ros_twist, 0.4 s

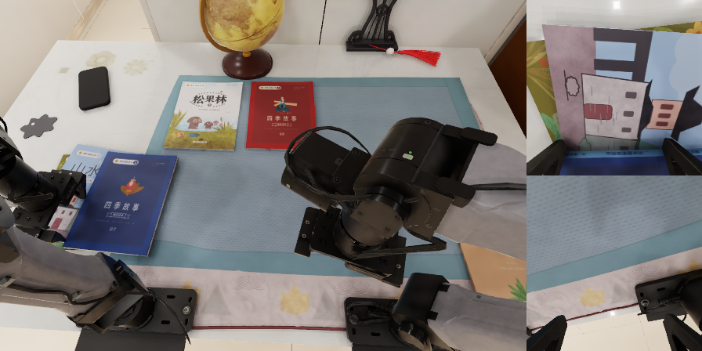R 78 -107 106, 0 0 -100, -28 -96 0, 92. L 159 411 20, 1 5 -100, 100 -7 1, 91. Camera -45 -5 545, 51 5 -86, 5 -100 -2

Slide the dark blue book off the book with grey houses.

right_twist: {linear: {x: 0.000, y: 0.000, z: 0.000}, angular: {x: 0.00, y: 0.00, z: 0.00}}
right_gripper: {position: 0.092}
left_twist: {linear: {x: -0.010, y: -0.064, z: 0.000}, angular: {x: 0.00, y: 0.01, z: 0.10}}
left_gripper: {position: 0.092}
